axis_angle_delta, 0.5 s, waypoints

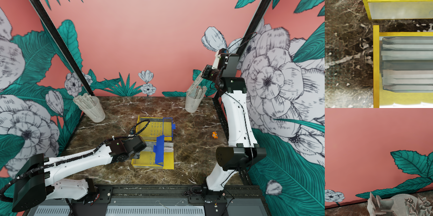R 514 -305 434, 93 4 -35, -7 -95 -29, 9. L 207 101 83, 41 -1 -91, -4 -100 0, 4. Camera -52 -61 799, 64 -1 -77, 0 -100 1

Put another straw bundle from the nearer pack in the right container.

right position: 3.6 -1.0 1.2; rotation: -0.64 -0.77 0.00 10.2; gripper: 0.6
left position: 0.0 0.0 0.0; rotation: -0.91 -0.40 -0.05 0.5; gripper: 0.1
